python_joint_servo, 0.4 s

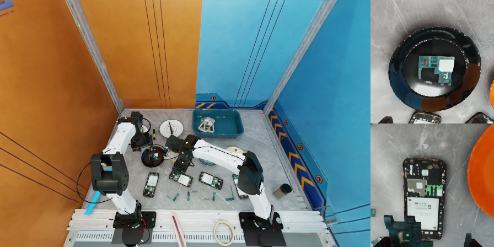R joints 59 121 110 -69 -4 -7, 222 85 110, 3 17 -99, 91 -40 -4, 58. L joints 1 99 82 -69 8 -17, 333 286 127, 10 -13 -99, 29 -94 16, 66. Camera -125 64 874, 65 0 -76, 1 -100 0
right.servo_j([1.024, 2.118, 1.916, -1.207, -0.066, -0.119])
right.gripper.move(0.058)
left.servo_j([0.014, 1.725, 1.440, -1.198, 0.142, -0.291])
left.gripper.move(0.066)

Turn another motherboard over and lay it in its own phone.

right.servo_j([1.050, 2.251, 2.103, -1.426, -0.019, -0.092])
right.gripper.move(0.052)
left.servo_j([-0.003, 1.797, 1.507, -1.300, 0.031, -0.258])
